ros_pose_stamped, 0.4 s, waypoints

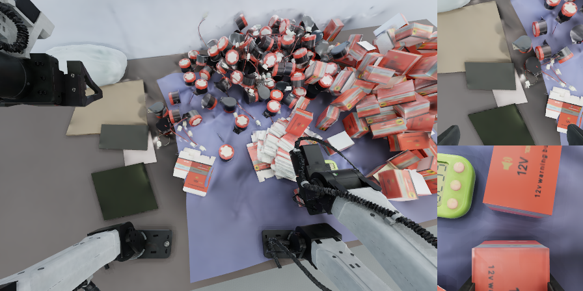R 133 -300 37, 9 -50 -86, -98 -18 0, 50. L 278 274 317, 50 0 -87, 0 -100 0, 94. Camera 58 -3 561, 41 0 -91, 0 -100 0
right_pose: {position: {x: 0.1334, y: -0.3000, z: 0.0369}, orientation: {x: 0.742, y: -0.618, z: 0.199, w: 0.168}}
right_gripper: {position: 0.0504}
left_pose: {position: {x: 0.2779, y: 0.2736, z: 0.3167}, orientation: {x: 0.967, y: 0.000, z: 0.256, w: 0.001}}
left_gripper: {position: 0.0940}

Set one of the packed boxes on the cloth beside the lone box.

right_pose: {position: {x: 0.1323, y: -0.2989, z: 0.0338}, orientation: {x: 0.742, y: -0.618, z: 0.195, w: 0.169}}
right_gripper: {position: 0.0691}
left_pose: {position: {x: 0.2778, y: 0.2736, z: 0.3167}, orientation: {x: 0.967, y: 0.000, z: 0.256, w: 0.002}}
